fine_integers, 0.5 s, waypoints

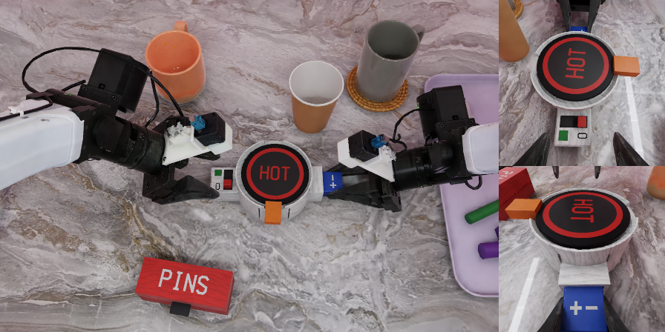R 315 -112 21, 1 89 -46, 100 0 1, 34. L 307 77 74, 1 -73 -68, -100 -2 1, 60. Camera -5 1 723, 45 2 -89, 1 -100 -2
31492,-11232,2113,-15533,-15561,-9553,3388,30665,7702,7434,17533,-17152,7542,5957

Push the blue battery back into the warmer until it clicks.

31424,-11242,2091,-15476,-15562,-9671,2340,30471,6901,6434,17295,-17457,7635,2284
